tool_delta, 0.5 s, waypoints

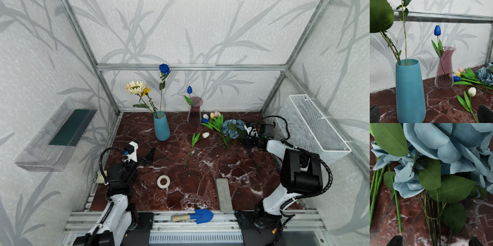R 392 804 530, -15 77 61, 96 -4 28, 60. L -190 641 392, 45 -11 89, 89 0 -45, 95. Camera 882, 0 77 64, 100 0 0

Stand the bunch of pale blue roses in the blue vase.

R492501503504495499501 L500500500500500500500
